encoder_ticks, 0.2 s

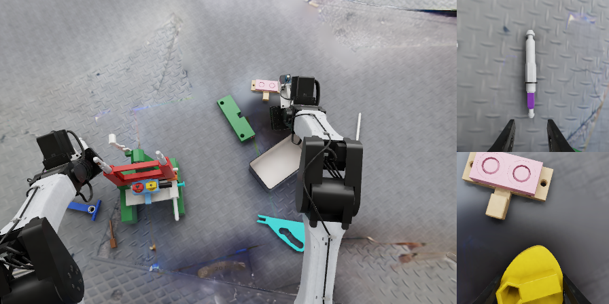R joints -21 149 104 -16 -6 -12, 547 -354 20, 48 -7 -87, -14 -99 0, 59. L joints 6 137 91 -16 1 -18, 538 220 60, 47 3 -88, 36 -92 16, 36. Camera 165 -64 875, 34 -10 -93, -29 -96 0
1809,3747,3232,1863,1980,1914,59,2114,3604,3079,1870,2062,1839,36

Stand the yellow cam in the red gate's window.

1825,3655,3210,1800,1994,1931,18,2114,3604,3079,1870,2062,1839,37
